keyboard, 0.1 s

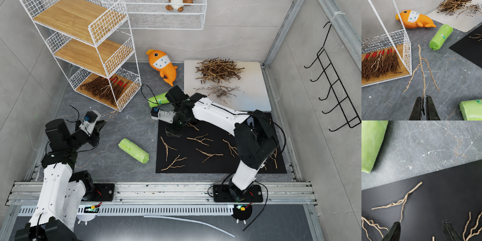R -23 792 423, -38 92 6, 25 4 97, 48. L -300 738 419, 48 38 79, 79 21 -57, 5. Camera 891, 2 86 51, 100 -3 0

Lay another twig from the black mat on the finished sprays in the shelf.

R> a5 f7 s10 i1 e8 z9 L> a24 f2 w4 q3 l1 x5
